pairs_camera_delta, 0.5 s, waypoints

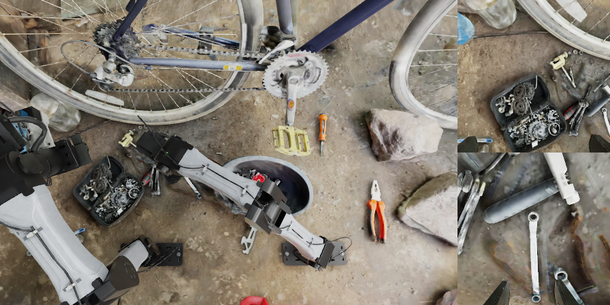R -153 56 841, -9 20 98, 82 -55 19, 39. L -391 4 631, -18 -17 97, 93 -34 12, 92. Camera 910, 1 -31 -95

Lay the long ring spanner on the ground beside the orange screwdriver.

R: position x=+0 y=+8 z=+7 rotation rx=-0.5 ry=+1.0 rz=-0.7 grip=+1 | L: position x=+0 y=+0 z=+0 rotation rx=+0.0 ry=-0.1 rz=+0.0
